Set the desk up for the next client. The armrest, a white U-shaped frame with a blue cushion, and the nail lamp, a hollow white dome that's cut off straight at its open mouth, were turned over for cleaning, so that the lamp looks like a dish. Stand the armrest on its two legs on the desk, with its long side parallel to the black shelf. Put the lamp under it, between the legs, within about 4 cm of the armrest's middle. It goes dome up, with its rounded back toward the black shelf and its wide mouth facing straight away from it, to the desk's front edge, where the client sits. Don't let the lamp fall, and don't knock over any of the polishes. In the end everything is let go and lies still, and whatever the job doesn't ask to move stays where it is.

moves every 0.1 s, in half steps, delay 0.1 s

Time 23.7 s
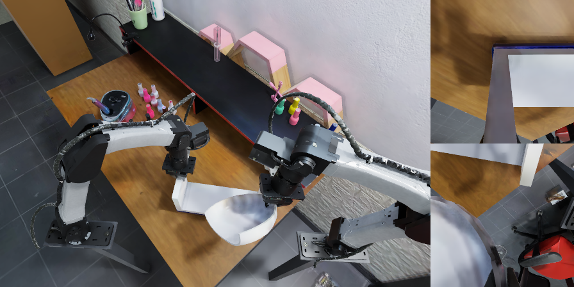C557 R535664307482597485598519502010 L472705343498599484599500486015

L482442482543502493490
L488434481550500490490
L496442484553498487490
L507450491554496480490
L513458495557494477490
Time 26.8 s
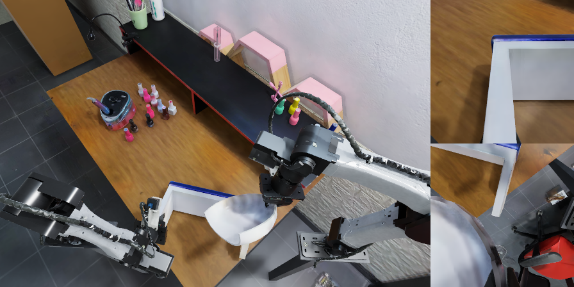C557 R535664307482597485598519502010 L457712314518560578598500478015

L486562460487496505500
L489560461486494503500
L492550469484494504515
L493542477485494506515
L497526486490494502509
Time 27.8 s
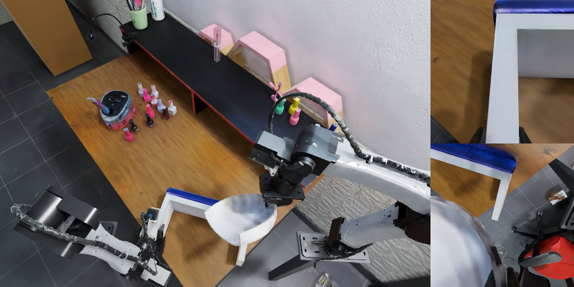C557 R535664307482597485598519502010 L454720308515565575598502479038

L502510495499498498522
L502510495
L502510495
L500510496
L500510496
L503480501490498502500
L505452507483498505500
L506430510476500505500
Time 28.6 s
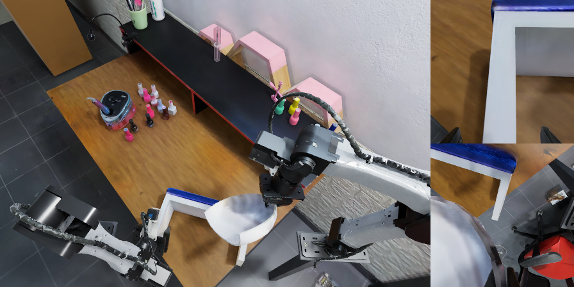C557 R535664307482597485598519502010 L456718307516568572598500478069

L508432519479510511500
L508446519482522518500
L516472517488536522524
L523488514491546521524
R488482477491502506491 L531502511494552517513
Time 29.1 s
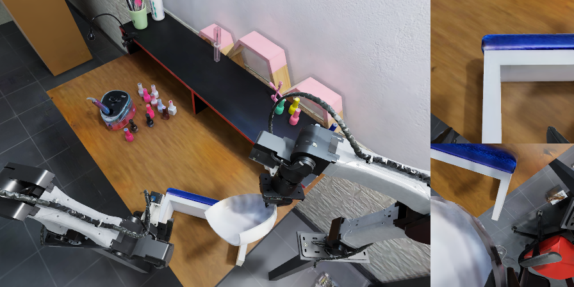C557 R535664307482597485598519502010 L458707311520576562596499470086

R477466453483502511491 L539506510495552513500
R476462452482502514491 L541502505494542507500
R474458437474500515491 L546500503494542502500
R476454430471502514491 L547498505494544502500
R479458437472502511491 L541498505496538500500
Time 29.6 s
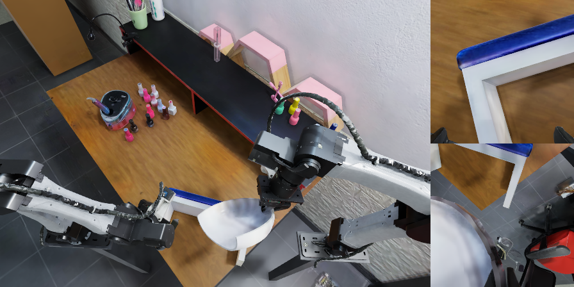C557 R530659301475594478597526500010 L461708314527580553584508446092

R486470454480502508491 L547496505493542499500
R496486474486502502491 L552496505493546499500
R502494484491502499491 L558494509491552499500
R501496487494500500491 L561492507491556499500
R499496487 L563492507491558499500
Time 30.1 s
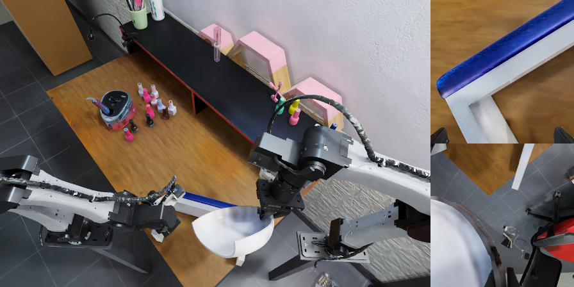C557 R528655295471591471596529497010 L466709318534585540565510424092

R499496487 L567488505492560497500
R499496487 L573484505491560495500
R499496487 L578484505491562495500
R500496489 L576486506491562495500
R501496491 L574488507492562497500
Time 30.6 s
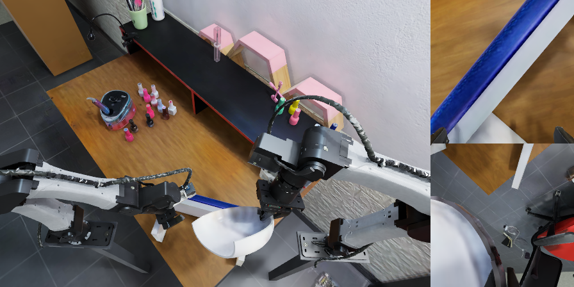C557 R528655295471591470596529497010 L472708321540589524539508408092

R500498494 L569488506490560497500
R500498496 L567490505490560497500
R500498496 L548492500492544497500
R500498496 L542496498493542499500
R501498497 L538498498491540499500
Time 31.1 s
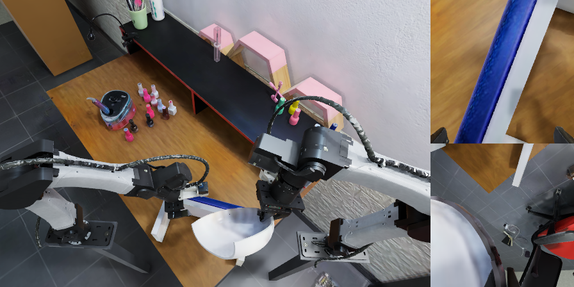C557 R528654294471591469596529496010 L480707324542590507506504400092

L543496504491536499500
L536496503492526497500
L532496500492524497500
L530498501492524497500
L535498505492524497500
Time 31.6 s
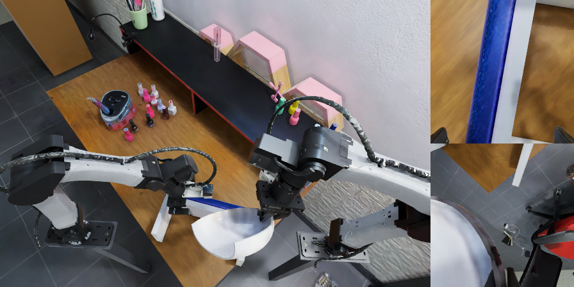C557 R528654294471591469596529496010 L483707325540591498490502401092

L535496507492526497500
L531496502492522497500
L525498498492514497500
L520500496494508496500
L520500496494504496500
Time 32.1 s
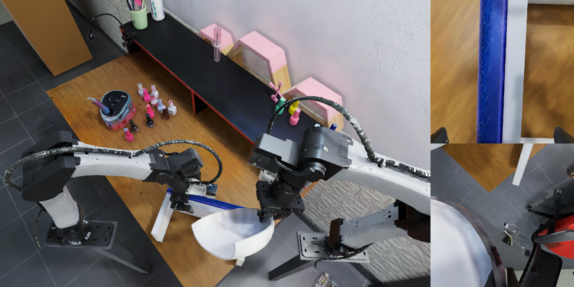C557 R528654294471591469596529496010 L485707326538592491477500403092

L522500500493502494500
L523500499493500494500
L524498501493500494500
L524498501493498494500
L524498501495498493500
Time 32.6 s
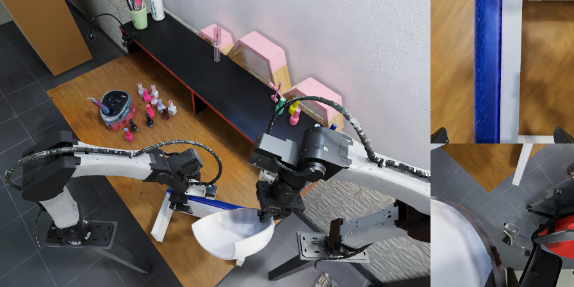C557 R528654294471591469596529496010 L485707326537592491476500403092

L524498501494498491500
L524498501494498491500
L524498501495498493500
L524498501495498493500
L524498501494498491500
L544522502492502490500
L562544503491504489500
L564544502493504488500
L565542501494502485500
L569530500497502482500
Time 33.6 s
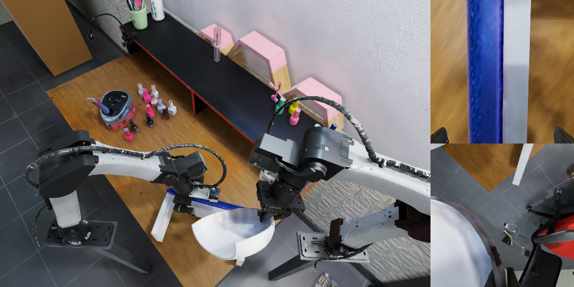C557 R528654294471590469595529497010 L488715326535593488475497403092

L569530500497502482500
L561524497495502483500
L558518494496502484500
L555514493496500484500
L553514493495500487500
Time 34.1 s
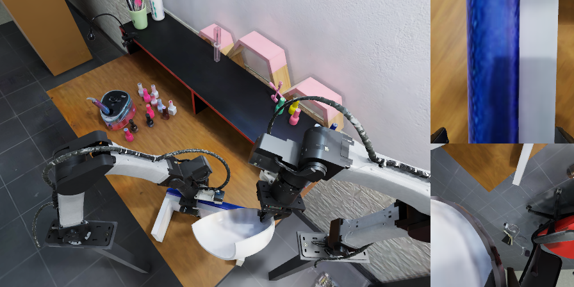C557 R528654294471590469595529497010 L492721327537592488474498403092

L546516492495500487500
L543510493494498490500
L540508492494498490500
L542510492494498490500
L541514490494498490500
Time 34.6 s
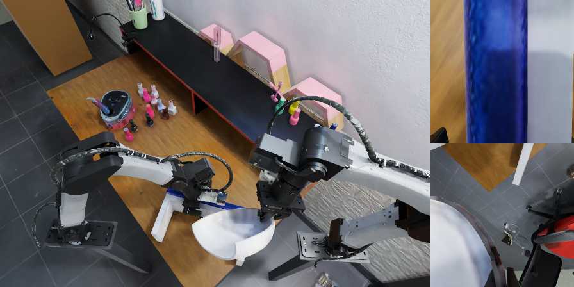C557 R528654294471590469595529497010 L494723327538592488474498404092

L539514490494498490500
L537508491494498490460
L536502494495498489460
L535500495495498489460
L532502498496498491460
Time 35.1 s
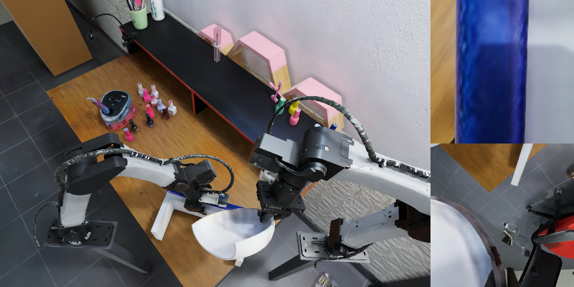C557 R528654294471590469595529497010 L495725326538591487474497403053

L532502498496500491460
L532502498495500489460
L533502497495500489460
L533502497495500489490
L532502498495500489490
L532502498495500489490
L533502497495500489490
L533502497495500489490
L533502497495500489490
L532502498495500489490
L533502497495500489490
L532502498495500489490
L532502498495500489490
L532502498495500489490
L532502498495500489490
L532502498495500489490
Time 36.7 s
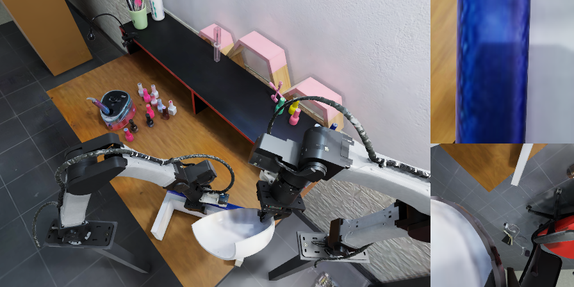C557 R528654294471590469595529497010 L495725326538592487475497403051

L529502497497500488490
L524502496498500490490
L522502495498502490490
L522502495498502490490
L522502495498500490490
L522502495498502490490
L522502495498502490490
L522502495498502490490
L522502495498502490490
L522502495498502490490
L522502495498502490490
L522502495498502490490
L520466496498502490490
L520432496498502490490
L518398497498502490490
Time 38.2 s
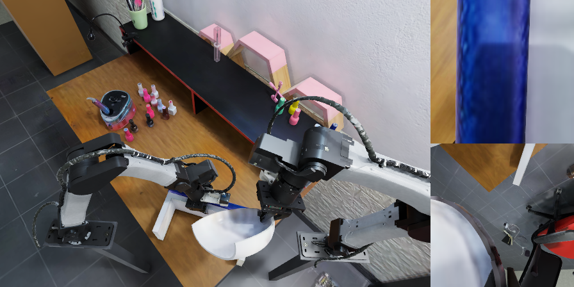C557 R528654294471590469595529497010 L496725326538591487475497403051

L517364500498502490490
L520334501498500486490
L525342503501502480490
L528332504502502478490
L522366502501502480490
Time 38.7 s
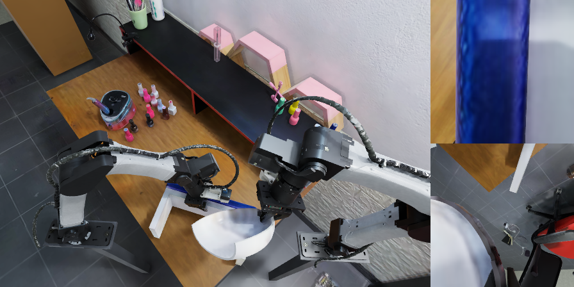C557 R528654294471590469595529497010 L497713326536592486475495403051

L514394498500502485490
L511412495500502485490
L514418497500502483490
L519416499501502480490
L522414502502502478490
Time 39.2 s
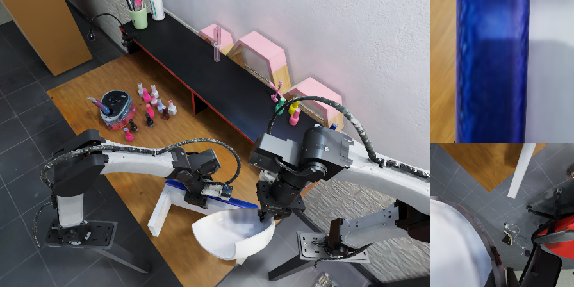C557 R528654294471590469595529497010 L496710326533593485475493403051

L524414501502502478490
L524414501502502478490
L524414501502502478490
L524414501502502478490
L524414501502502478490
L523416499502502478490
L523428499502502480490
L520448501502502484490
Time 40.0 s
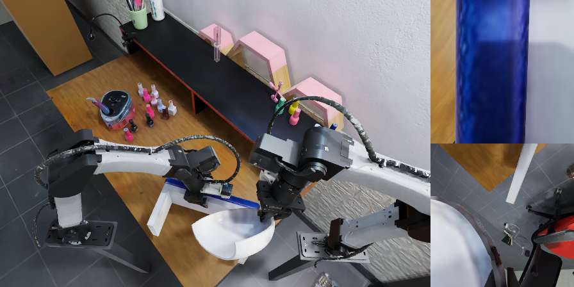C557 R528654294471590469595529497010 L497704325537592485474494403051

L511470500503500490490
L507480501501500493490
L505480502501500493490
L505480502501500493490
L507480501501500493490
L506480500501500493490
L506480500501500493490
L507480501501500493490
L507480501501500493490
L507480501501500493490
L507480501501500493490
L504472524515502485490
L502466547530506479490
L498464570543508472490
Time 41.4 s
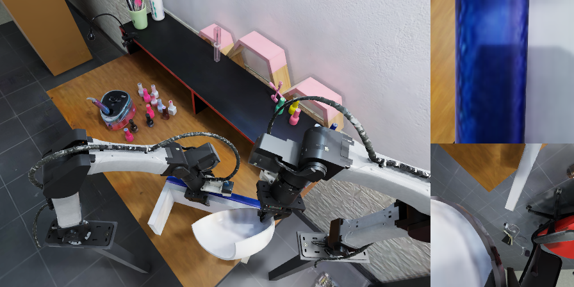C557 R528654294471590469595529497010 L498701326541590486473497404050

L497470588551508471490
L497476598555506471490
L500476600558506472490
L504470600561506469490
L508462600562506466490
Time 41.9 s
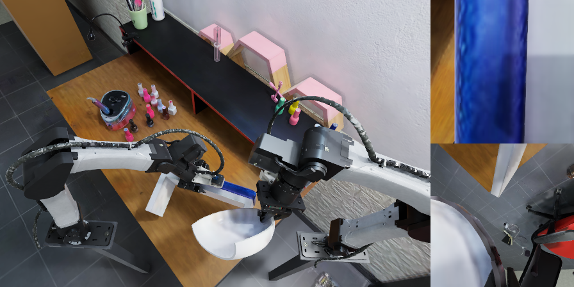C557 R528654294471590469596529497010 L495698337552585501467521408050

L514454604565506463490
L516448608567506462490
L517444610568504461490
L517438610570504459490
L517432610569504457490
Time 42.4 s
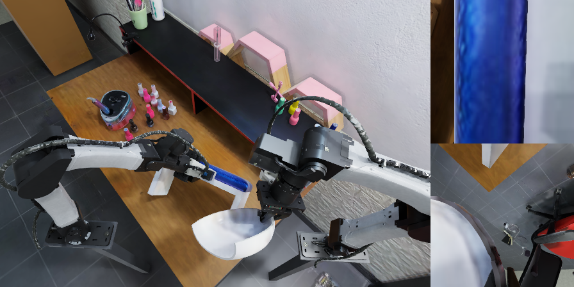C557 R528654294471590469596529497010 L492697350564575517465548420050

L519424609571504456490
L520420608572506453490
L523420605571508452490
L521428599569508452490
L516434597568508455490
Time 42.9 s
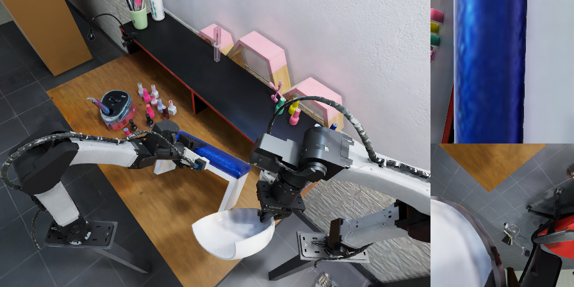C557 R528654294471590469596529497010 L492692367578554533472576442050

L510434593569508457490
L509426591570508454490
L508416589574508453490
L508408588575508450490
L508398588577508449490
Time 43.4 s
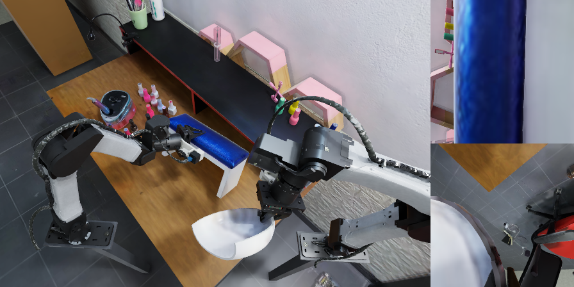C557 R528654294471590469596529497010 L491693380585536537479590461050

L507386592580508448490
L505386582578506449490
L502396568574504453490
L498428542560500461490
L498460522548498470490
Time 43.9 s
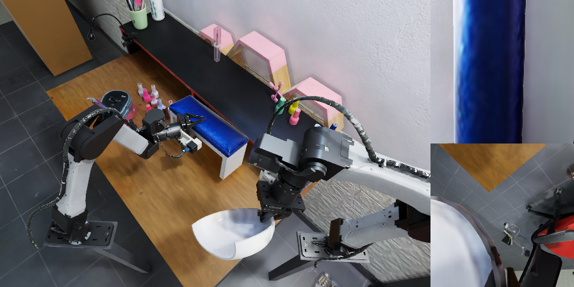C557 R528654294471590469596529497010 L492690396593509536495599488050

L496486510538496476490
L495500509530492479490
L492502512527490481490
L492498516525488481490
L494494517523488482490
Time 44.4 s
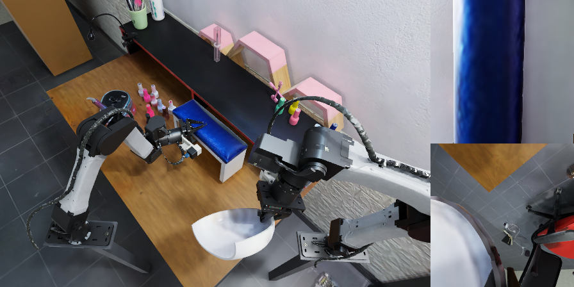C557 R528654294471590469596529497010 L493701394594508533495599490050

L494500517518486486490
L493516514511486489490
L490528513505486491490
L488532513501486493490
L486540512497486497490
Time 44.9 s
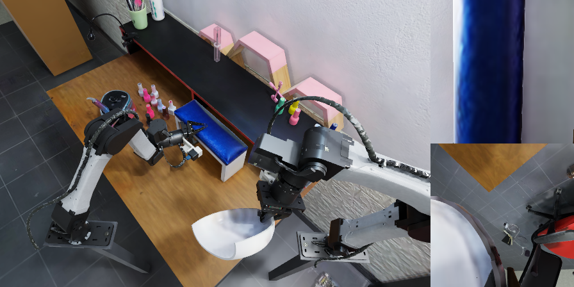C557 R528654294471590469596529497010 L494702395595503532498600495050

L483548511494484500490
L485554511492484501490
L482560509492484501490
L482566509490484502490
L480570508487484505490
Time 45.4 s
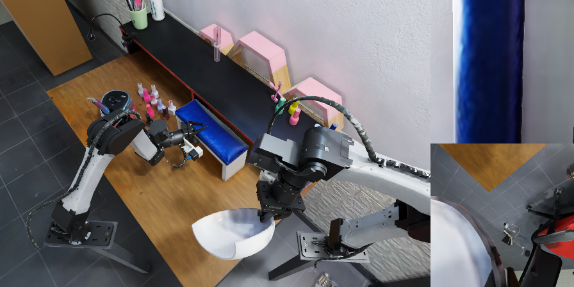C557 R528654294471590469596529497010 L494703396595501532500600497050

L480576508485484506490
L480578508484484509490
L479578506484484509490
L479578506484482509490
L478578505484482509490
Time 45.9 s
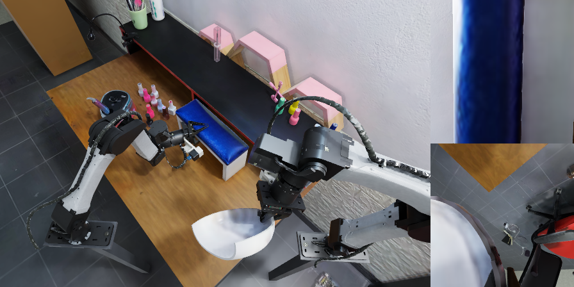C557 R528654294471590469596529497010 L495703396595500531501600498050

L479578506484482509490
L477578507484482509490
L477578507484482509490
L477576507484482509490
L477578507484482509490
L477578507484482509490
L477578507484482509490
L477578507484482509490
L477578507484482509490
L479576506482484509490
L479576506481484512490
L500500500500500500490
hold
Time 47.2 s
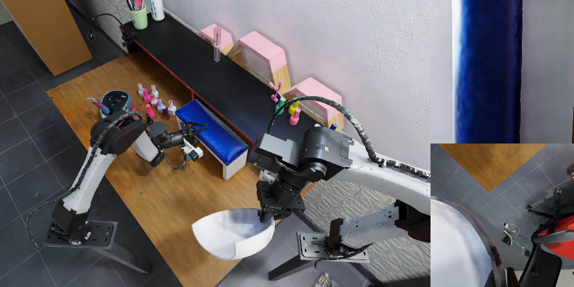C557 R528654294471590469596529497010 L494703396595497532503600500050

hold
L498504501
L496504502
L496504502
R496520521498508496491 L496514502500498500540
R490540543497514493491 L498524501500498500540
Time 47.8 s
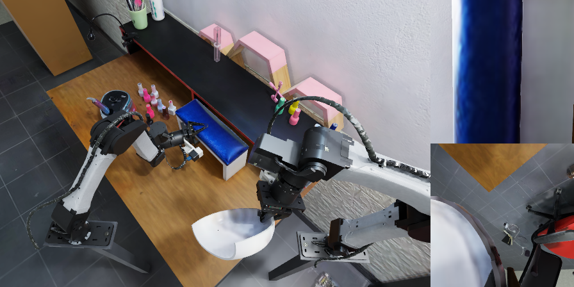C557 R528654294471590469596529496010 L495702396595497531503600500053

R486552555497518493491 L498534501498498501536
R478560563497518493491 L494550500493496505506
R476560562497516493491 L491550499490494506500
R476556562498516494491 L492544501490494506500
R476558564498516494491 L492540501490494506500
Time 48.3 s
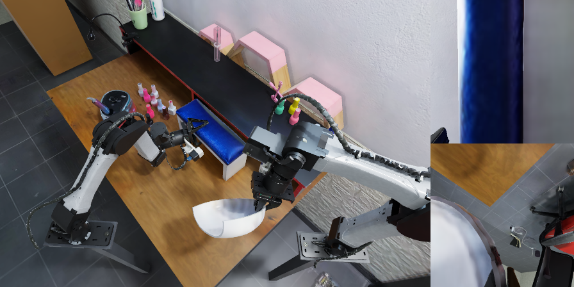C557 R526666306473592470596522481010 L495701396595493529506600505092

R479560565497516493491 L492542501490494506500
R480558562497516493491 L492542501488494507500
R480562562497516493491 L465546493484494513500
R483562563499518492491 L440548486478494520500
R484560561498518490491 L427548476475494523500
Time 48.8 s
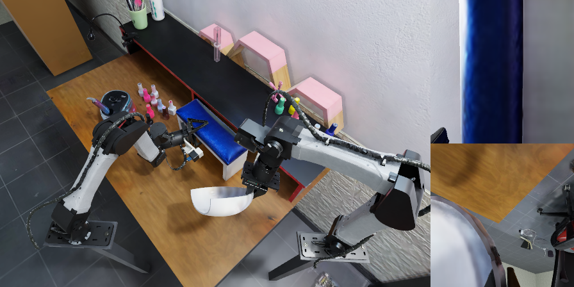C557 R523677319473592471593518469010 L493705393596497528503600501092

R485562564497520488491 L420524479477492522500
R484564567497520488491 L423510480480492521500
R486560566497520488491 L429516473479494524500
R489538548501514493491 L442520452476492527500
R491512530503508497491 L452522431473488530500
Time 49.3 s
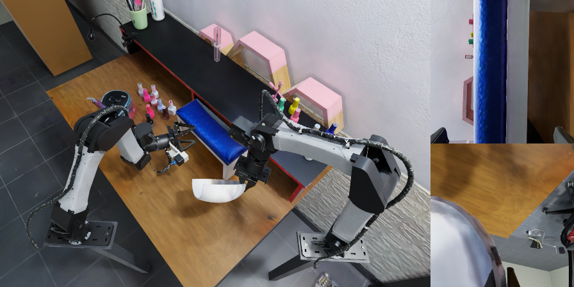C557 R521689329476592470590510458010 L480703389595507531494600493092

R493496516504504500491 L465522430475488530500
R496494510 L477518432478484531500
R497496508 L485522426479480534500
R499496507 L482526414479478539500
R499496507 L480526413484476541500
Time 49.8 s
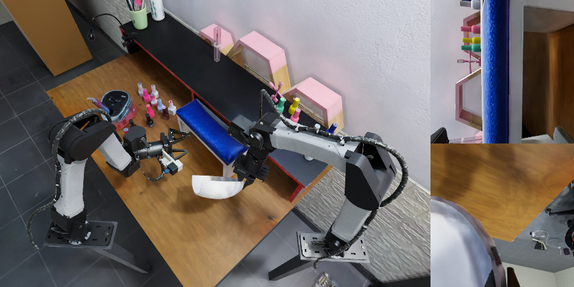C557 R521690331475593472589511457010 L477698375592521532483597485092

R499496507 L474530420488474544500
R498496505 L469536420489472548500
R498496505 L466540421492472549460
R499496507 L461542421495470552460
R500496506 L455548428496470554464
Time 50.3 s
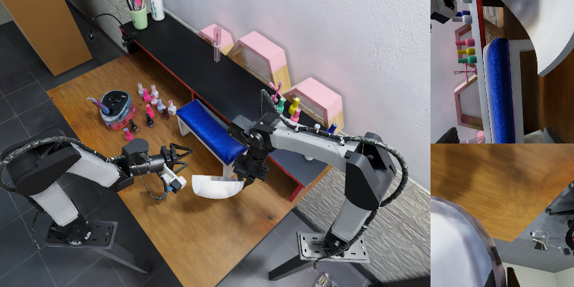C557 R520690331475593472589511456010 L480690354585535538468594485053

R500496506 L449552428501470556484
R500496504 L444554436505470554492
R500496504 L441558444506470552500
R500496506 L440560470504472546500
R500496506 L441554483506474541500
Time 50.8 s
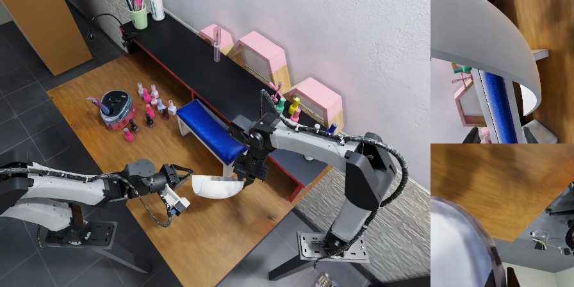C557 R520690331475593472589511456010 L481688339577546544454588489038

R500496504 L447544487508476536500
R500496504 L458530482509480529500
R500496504 L464520486510482524500
R500496506 L465516495511482521500
R500496506 L469512498510484520500
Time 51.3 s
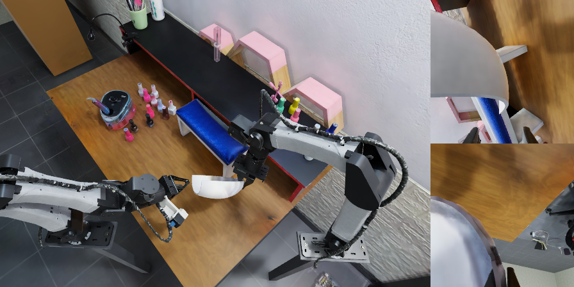C557 R520690331475593472589511456010 L477692333568554550443582489038

R500496504 L469512498509484518500
R500496504 L470512499509486518500
R500496504 L471510497511486517500
R500496506 L470512501508486514500
R500496506 L473512507507488512500
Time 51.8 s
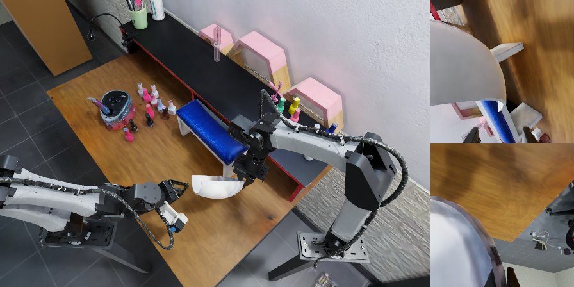C557 R520690331475593472589511456010 L477691330565555553440579491038

R502496504 L473512513506488510500
L475510512506490510500
L477510512505490511500
L476510510505490511500
L476510510504490509500
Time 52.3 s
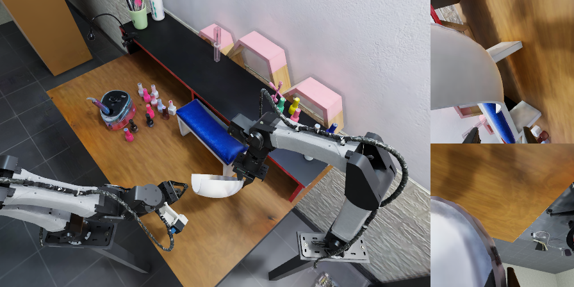C557 R520689332474593473589512456010 L476691329563555554439579491038

L476512510506490509500
L476512510506490509500
L476512510506492509500
L476514510504492509500
L478514509504492509500
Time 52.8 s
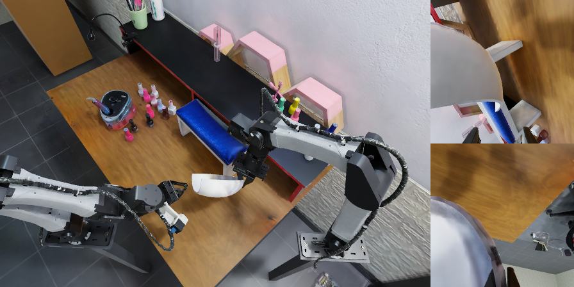C557 R520689332475593473589511456010 L476691330563555555439579491038

L478514509504492509500
L478514509504492509500
L478512509504492509500
L478514509504492509500
L478512509504492509500
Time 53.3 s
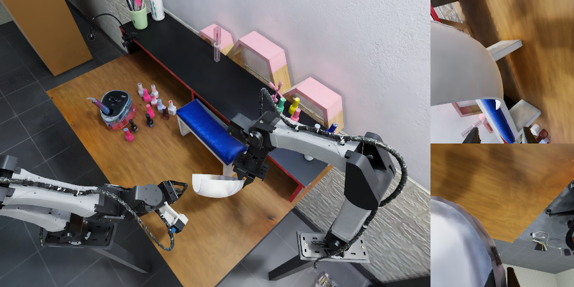C557 R521689332476593473589510456010 L476691330563555555439579491038

L479512506504494509500
L481512506503494507500
L481510508505494507500
L481510508505494507500
L500524526505494507500
L514534540504496505500
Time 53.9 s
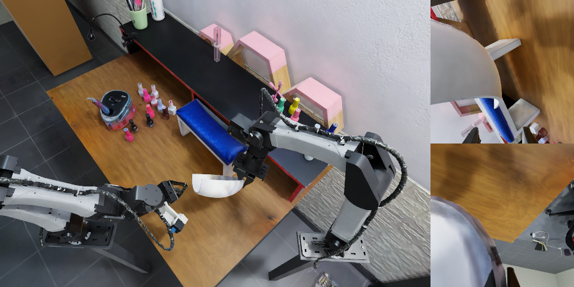C557 R521689332476593473589510456010 L476691330562555555439578491038

L525542546504498505500
L521526537
L527512528
L528508525
L522516528
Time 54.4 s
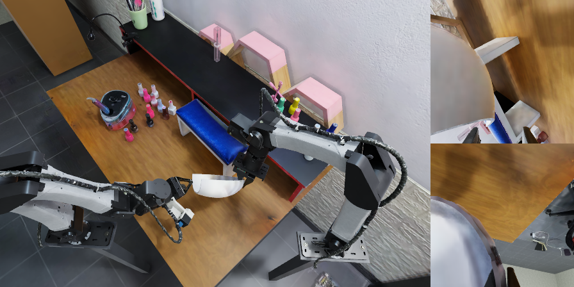C557 R521689332476593473589510456010 L481697337561555557438578490038

L514520523
L508518519
L507516517503502501500
L505518517
L505518517
